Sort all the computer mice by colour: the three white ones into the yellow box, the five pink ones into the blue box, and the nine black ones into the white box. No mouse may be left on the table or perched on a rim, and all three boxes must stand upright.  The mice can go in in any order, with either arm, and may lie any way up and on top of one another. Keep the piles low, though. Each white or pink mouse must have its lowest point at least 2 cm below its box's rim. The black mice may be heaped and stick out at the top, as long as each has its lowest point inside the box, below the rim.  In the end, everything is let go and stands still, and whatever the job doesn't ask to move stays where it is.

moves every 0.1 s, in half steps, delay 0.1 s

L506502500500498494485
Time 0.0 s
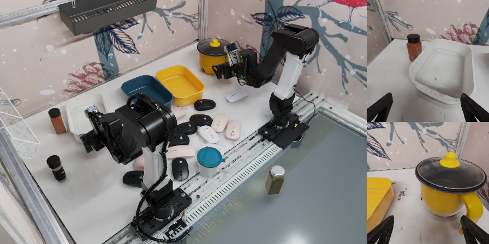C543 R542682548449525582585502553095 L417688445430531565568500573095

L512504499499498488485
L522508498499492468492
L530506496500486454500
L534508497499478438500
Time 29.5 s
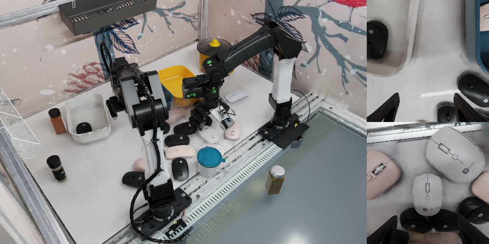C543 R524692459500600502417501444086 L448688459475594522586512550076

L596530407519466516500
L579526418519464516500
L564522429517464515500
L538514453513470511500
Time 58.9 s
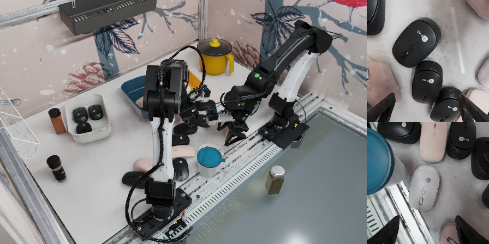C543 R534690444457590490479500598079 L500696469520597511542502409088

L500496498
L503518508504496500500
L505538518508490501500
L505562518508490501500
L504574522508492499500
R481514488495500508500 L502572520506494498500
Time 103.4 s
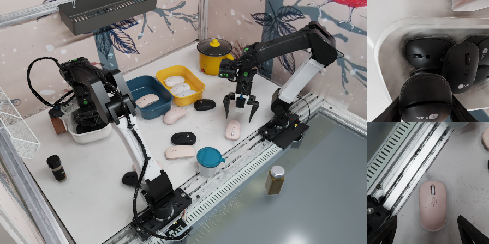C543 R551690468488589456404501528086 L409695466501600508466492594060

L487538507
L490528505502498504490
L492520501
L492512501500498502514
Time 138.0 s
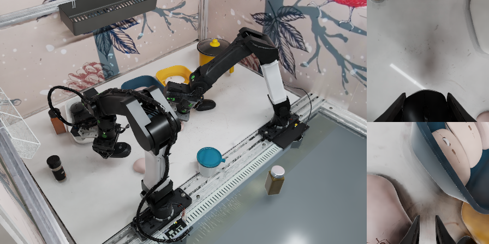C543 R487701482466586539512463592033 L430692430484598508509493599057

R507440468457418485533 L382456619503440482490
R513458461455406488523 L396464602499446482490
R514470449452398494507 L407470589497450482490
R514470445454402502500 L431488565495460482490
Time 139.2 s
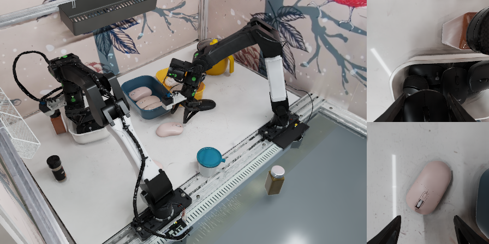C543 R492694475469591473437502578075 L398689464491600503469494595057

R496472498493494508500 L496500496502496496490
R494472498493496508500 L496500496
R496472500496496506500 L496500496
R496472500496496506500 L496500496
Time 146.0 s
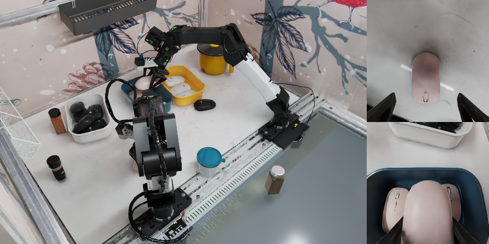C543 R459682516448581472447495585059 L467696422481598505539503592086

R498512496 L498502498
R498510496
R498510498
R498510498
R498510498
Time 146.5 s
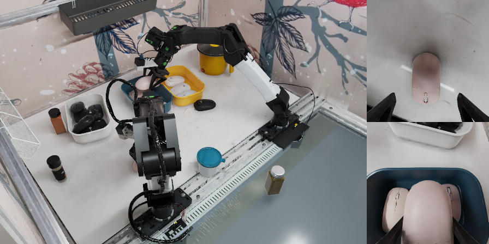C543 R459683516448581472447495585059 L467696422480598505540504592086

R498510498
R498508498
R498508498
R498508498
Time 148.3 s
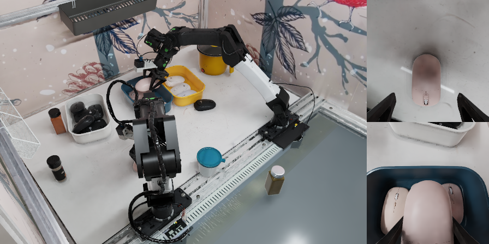C543 R458685517450582471446497584059 L466699422478597507540502592086

R521574494495494482490 L494570524510502501500
R521564494495496488490 L496564522508502501500
R514552495499498492490 L496552524508502501500
R506536500 L499534514502502500500
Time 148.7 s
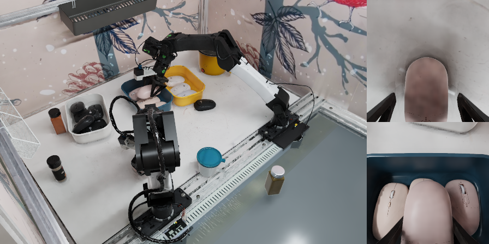C543 R460696516457584467444503583059 L466710422478597507540502592086

R498522504502500502490 L500524498496502500500
R496512504502500502514 L500514494494502498460
R500508504502500502508 L500510494496502498460
R502504502502500500505 L502510496496502498478
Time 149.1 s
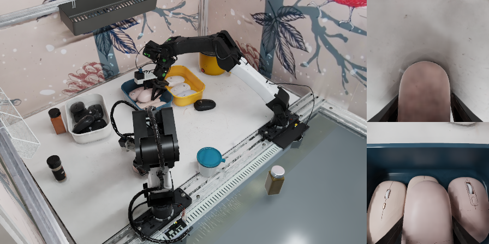C543 R459698516456584468444502583069 L466711422477597507540503592059

R504504500 L504510496496502496486
R506504500 L504510496496502496486
R508504501 L504510496496502496486
R508504501 L504510496
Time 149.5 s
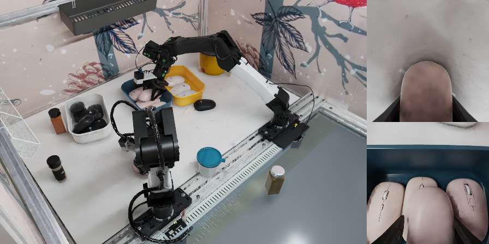C543 R459698516456584468444502583066 L466711422477597507540503592059

R508480501 L504510496
R508456501 L504510496
R528404498 L504482502498502496490
R548364498498500494500 L504454506500502498490
R594358503497514486509 L505418537494526494490
R623344512497526486509 L505388567489550491490
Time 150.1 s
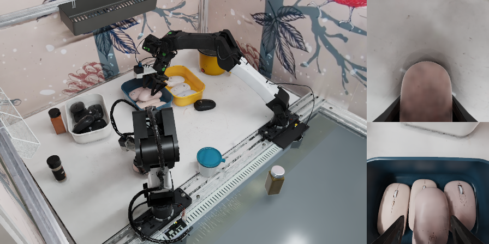C543 R461686515457584467443503582069 L466707423478597506541504591059

R663378521496546478505 L504392599487580491490
R680420534498564472500 L508414603481600490490
R688472539499580462500 L508444597481612490490
R681498540499590460500 L508456597483616491490
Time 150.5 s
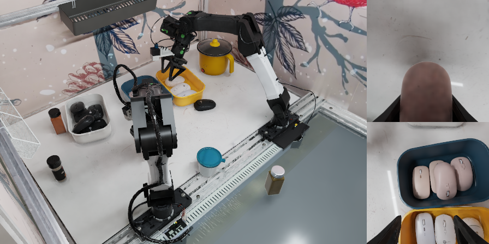C543 R487671517461588473466513593074 L466692442484598510574505567059

R677504544503600462500 L508466601491620491490
R679498546507608464500 L508470605497622492490
R679494548510614469500 L508476607501622492490
R677492546514618471500 L507480609505622492490
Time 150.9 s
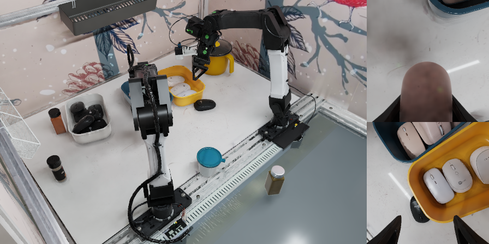C543 R514673521470595488515517597074 L465688458493599512599505516059

R681498544516620475500 L507482615509624493490
R685502545518620479500 L509482617513624493490
R689502543519618485500 L508480627517622493490
R691502543523616488500 L510480631519620493490
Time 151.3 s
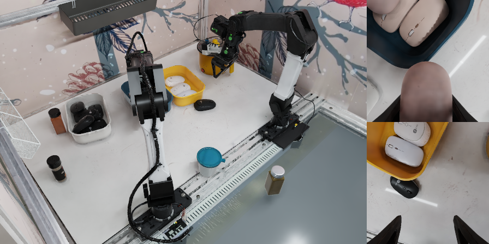C543 R538674526478597505562510578074 L464687475501599516594505466059

R690500539525606492500 L510490621517604493490
R690502537525598494500 L512502603515588493490
R672502532522578496500 L512518557507560492490
R650502526520560496500 L514526525503538492490
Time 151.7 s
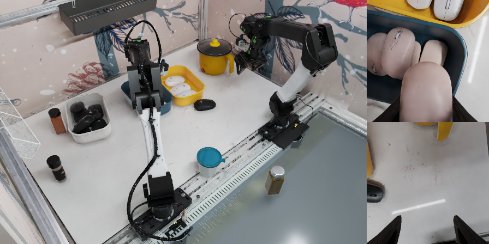C543 R567675531487597523594505535074 L463687497509597523568511427059

R607504518513538493500 L514516501501522490490
R575508512507520492500 L512504501503512490490
R540506507505506492500 L510502503503508490490
R522504502503502492500 L510500505503506490490
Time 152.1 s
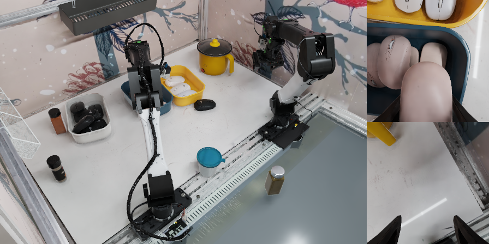C543 R585676534494595530599503512074 L463691498512597520560510420059

R514502499502500494500 L508496507503504490490
R512502497502502494500 L508496507503504490490
R512502497502502494500 L508496507503504490490
R514502497502502494500 L508496507503504490490
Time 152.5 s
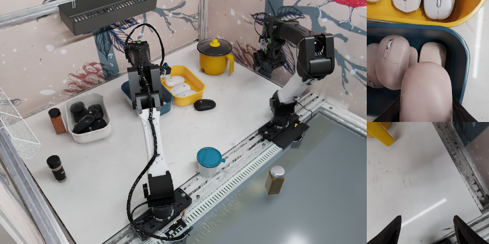C543 R585676535493595530599503513074 L463691498512597520559510420059

R514504497502502494500 L508496507503504490490
R512504497502502494500 L507496509503502490490
R512502497500502494500 L507496509505502490490
R512502497502502494500 L507496509505502490490
R512500497502502494500 L508496507503502490490
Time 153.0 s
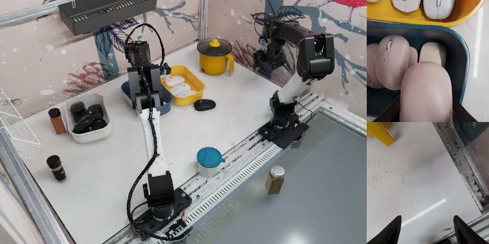C543 R585676535493595530599503513074 L463691498512597520559510420059

R512500497502504494500 L508496507503502490490
R512502497502504494500 L508496507503502490490
R514502497502504494500 L508496507503502490490
R514500497502504494500 L508496507503502490490
R514502495500504494500 L508496507503502490490
R514502495500504494500 L506496506503502492490
R512502495500504494500 L502496504502502494490
R512502495500504494500
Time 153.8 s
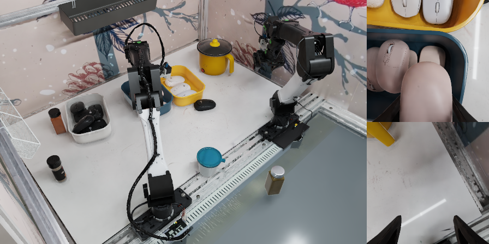C543 R585676535493595530599503513074 L464690499515596521558509419059

R512502495500504494500
R514502495500504494500
R514502495500504494500
R512502495500504494500
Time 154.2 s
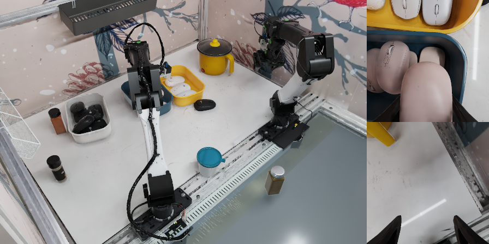C543 R585676535493595530599503513074 L464690499516596522558508419059

R512502495500502494500
R512502495500502494500
R512502495500502494500
R512502495500502494500
R512502495500502494500 L504512500497502484490
R510500497 L508524501493506465490
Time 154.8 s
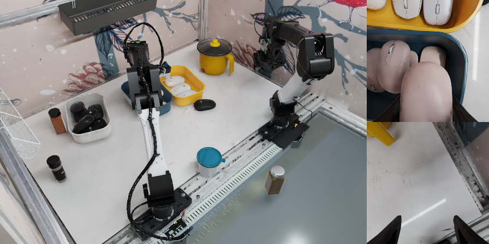C543 R585676534494595530599502513074 L464690499518596522558508419059

R508498497 L508540501491508459490
R506498498 L510550495491508461490
R504498498 L517548483490506471490
R504498498 L523538484493506481490
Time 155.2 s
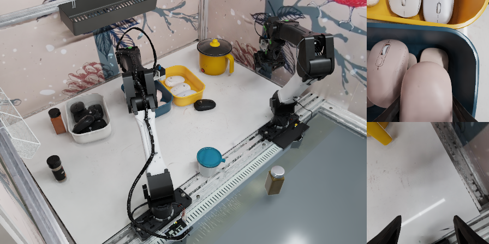C543 R585676534495595530599501513074 L462699500534592518557494418059

R504498498 L523528490497504490490
R504498498 L517528493498504494490
R504498498 L510520503
R504498498 L509514507504502498490
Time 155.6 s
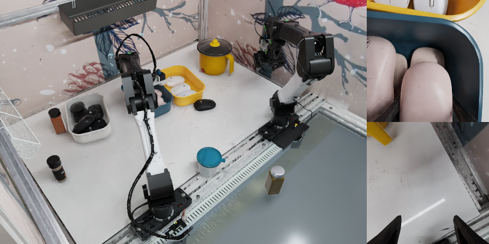C543 R585676534495595530599501513074 L464702498538591515556491418059

R502498496 L508512505504502498514
L508512501502502498508
L510506499500502498506
L508504499
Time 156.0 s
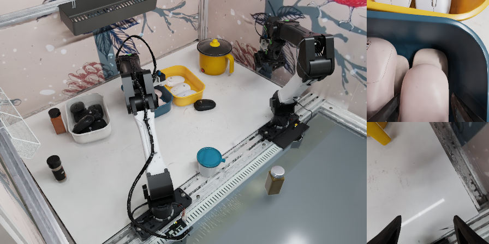C543 R586676534496595531599501513074 L464703499538591517556492417067

L508502497
L508502497
L508504497
L508478497502502498500
L508454499504500500500
L524406496506500500500
L539362491508498503500
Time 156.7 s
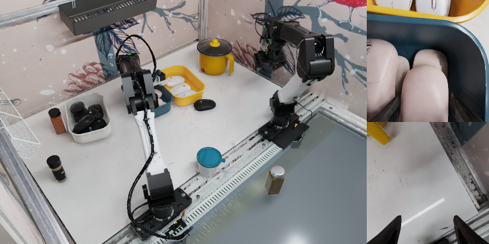C543 R586676534496595531599500513074 L464701500538591518556493417067

L586362503513496513460
L631378514518494526460
L667422521521492540460
L672464530522486550480
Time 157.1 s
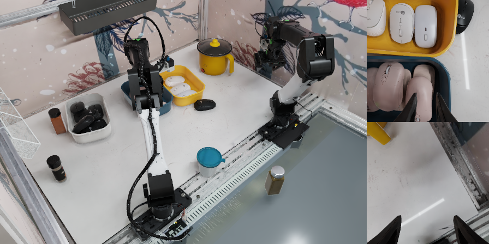C543 R586676534496595531599500513074 L481683501531592524554504416017

L653502538526478556491
L632514551533470561500
L624510554537468559500
L618508555542466557500
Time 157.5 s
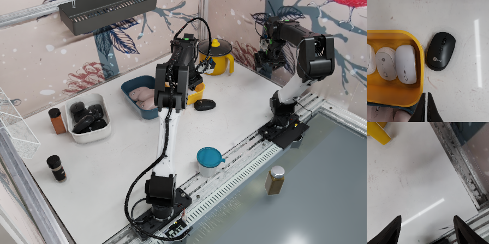C543 R586676534496595531599500513074 L512685504506594534550526417005

L584540551534468547500
L553568538527472536500
L510564525520476524500
L482548527517478515500
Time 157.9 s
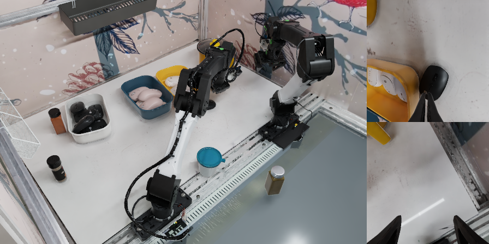C543 R586676534496595531599500513074 L529694507488590543548543423005

L480522523515484509500
L486506521515488507500
L489502515511490507500
L489502511509490507500
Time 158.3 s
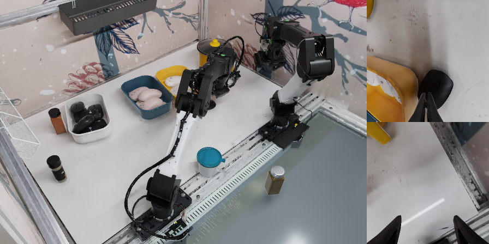C543 R586676534496595531599500513074 L528697509485588545549546426005

L489500509510492505500
L491500509508492505500
L489500507508492505500
L489498507508492505500
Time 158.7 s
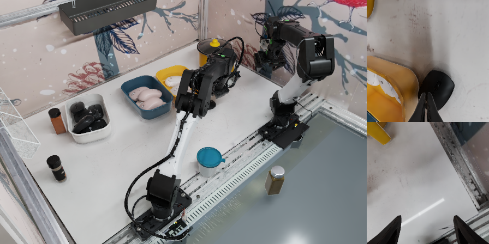C543 R586676534496595531599500513074 L528698509485588545550547427005

L491498507508492505500
L489498507508492505500
L489498507508492505500
L489498507508492505500
L489498507508492505500
L489498507508492505500
L492496505506494504500
L494494504506496502500
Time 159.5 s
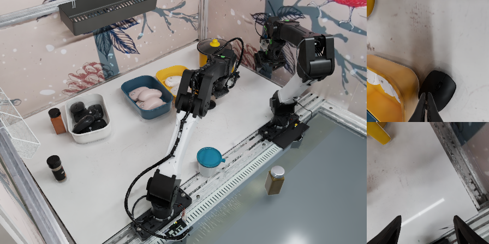C543 R586676534496595531599500513074 L527698510482587546550548428005

L498492504
L500492502
L502486502
L502486502
